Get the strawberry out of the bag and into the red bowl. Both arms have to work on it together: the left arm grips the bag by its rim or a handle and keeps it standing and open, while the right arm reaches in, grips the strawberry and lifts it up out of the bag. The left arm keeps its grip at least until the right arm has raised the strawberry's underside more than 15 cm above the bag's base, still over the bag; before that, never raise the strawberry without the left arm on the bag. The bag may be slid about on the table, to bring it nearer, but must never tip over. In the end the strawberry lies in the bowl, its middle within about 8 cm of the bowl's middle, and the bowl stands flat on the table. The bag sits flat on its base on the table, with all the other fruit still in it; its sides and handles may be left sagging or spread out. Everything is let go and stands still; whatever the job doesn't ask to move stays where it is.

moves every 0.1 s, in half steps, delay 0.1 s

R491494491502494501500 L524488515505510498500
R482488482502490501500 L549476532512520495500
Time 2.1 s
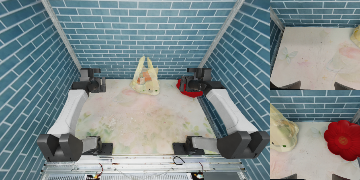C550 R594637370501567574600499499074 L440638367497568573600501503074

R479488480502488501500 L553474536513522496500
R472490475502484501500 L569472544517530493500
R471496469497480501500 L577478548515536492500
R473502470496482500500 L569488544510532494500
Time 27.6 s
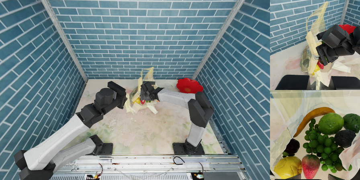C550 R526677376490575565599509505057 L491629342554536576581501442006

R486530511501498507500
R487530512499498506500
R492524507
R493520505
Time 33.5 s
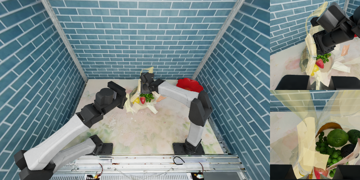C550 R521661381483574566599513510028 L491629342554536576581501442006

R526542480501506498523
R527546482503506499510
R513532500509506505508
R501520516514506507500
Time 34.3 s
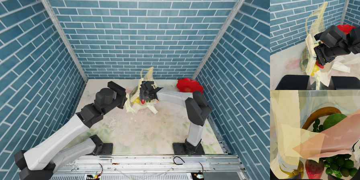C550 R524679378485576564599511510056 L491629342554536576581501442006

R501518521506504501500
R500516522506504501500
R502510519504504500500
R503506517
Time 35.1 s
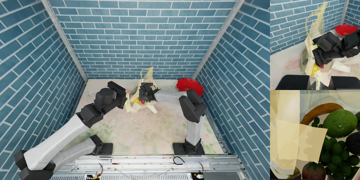C550 R523686381486575565599512509056 L491629342554536576581501442006

R501504516
R503502513
R504498509
R505498507
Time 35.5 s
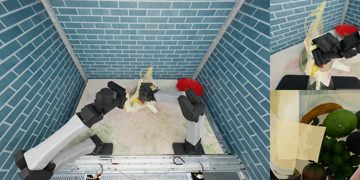C550 R522687382485574565599512509056 L491629342554536576581501442006

R505498507
R505498507
R505498507
R505498507
R505498507
R504498506
R504498505
R504498505
R504498505
R504496505
R504496505
R504498505
R504496505
R504496505
R504498505
R504498505
R504498505
R504498505
R504496505
R504498505
R504498505
R504498502
R504498502
R504498502
R504498502501502498468
R504498502501502498468
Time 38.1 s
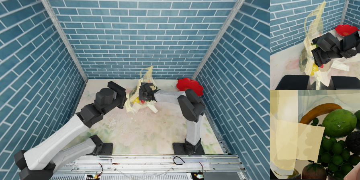C550 R523687383485574566599513509051 L491629342554536576581501442006

R504498502501502498477
R504498502501502498480
R504498502501502498480
R504498502501502498480
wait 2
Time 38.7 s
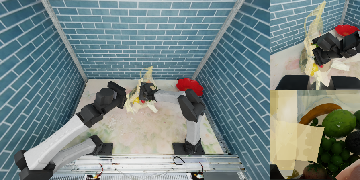C550 R523687383485574566599512508044 L491629342554536576581501442006

hold
hold
hold
hold
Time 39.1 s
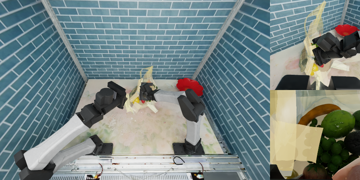C550 R523687383486573566599512508044 L491629342554536576581501442006

hold
R502480492
R505460487
R508440479
R509418473
R509394473
R505374478504500505490
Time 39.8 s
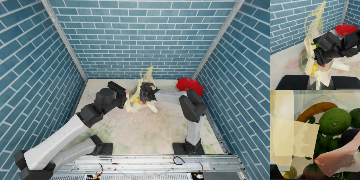C550 R525685381488575565599509507044 L491629342554536576581501442006

R501362480505500507490
R503360477505500507490
R505362473504498506490
R506366471
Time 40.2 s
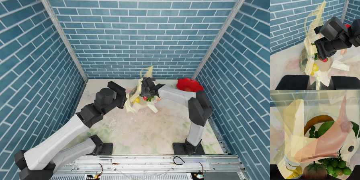C550 R526669381488574567599510507044 L491629342554536576581501442006

R504364471502496501490
R504360471504496500490
R506358467505494498490
R507358463505494498490
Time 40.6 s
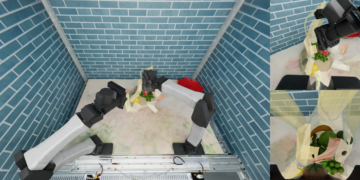C550 R526652381488572568599510507044 L491629342554536576581501442006

R512358463505494496490
R514360464505494496490
R513406466501494494490
R512462468496494491490
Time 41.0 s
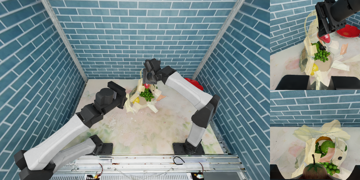C550 R526629381486567573599513508044 L491629342554536576581501442006

R510516467488494487490
R507526470486494488490
R501518476490494493490
R497516479492494494490
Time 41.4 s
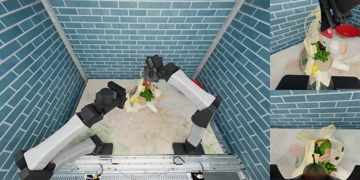C550 R527626379487567573599510508044 L491629342554536576581501442006

R496512482494494495490
R496510482493494496490
R496510482493494496490
R496508482495494497490
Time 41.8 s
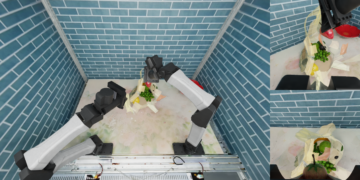C550 R528626379488568572599510508044 L491629342554536576581501442006

R495506484495494497490
R495504484496494498490
R495504484496494498490
R495504484496494498490
R493504483496494498490
R495504484496494498490
R495504484496494498490
R497504485496494498490
